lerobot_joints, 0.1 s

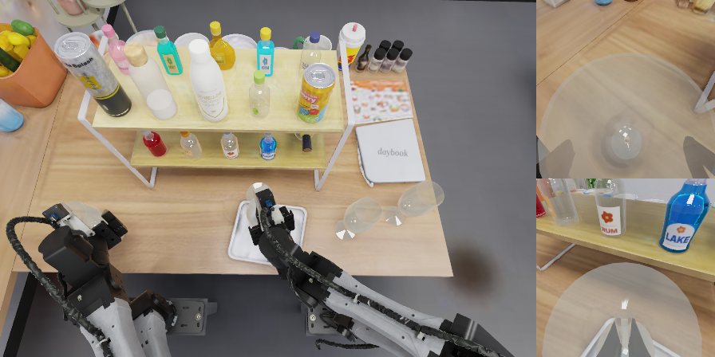R joints 56 64 24 15 30 13, 257 -6 167, 86 37 -36, 39 -92 0, 8. L joints 40 36 22 -21 -1 0, 197 395 146, 62 53 -58, 64 -77 -1, 93. Camera 46 -16 828, 38 -1 -93, 1 -100 2
{"right_j1.pos": 55.6, "right_j2.pos": 63.9, "right_j3.pos": 24.0, "right_j4.pos": 15.4, "right_j5.pos": 30.0, "right_j6.pos": 12.5, "right_grip.pos": 9, "left_j1.pos": 39.6, "left_j2.pos": 35.9, "left_j3.pos": 21.8, "left_j4.pos": -21.1, "left_j5.pos": -0.6, "left_j6.pos": -0.1, "left_grip.pos": 100}

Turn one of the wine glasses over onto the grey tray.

{"right_j1.pos": 55.7, "right_j2.pos": 65.1, "right_j3.pos": 23.6, "right_j4.pos": 17.5, "right_j5.pos": 30.4, "right_j6.pos": 13.0, "right_grip.pos": 0, "left_j1.pos": 40.2, "left_j2.pos": 36.8, "left_j3.pos": 21.0, "left_j4.pos": -16.7, "left_j5.pos": 0.3, "left_j6.pos": -0.2, "left_grip.pos": 100}
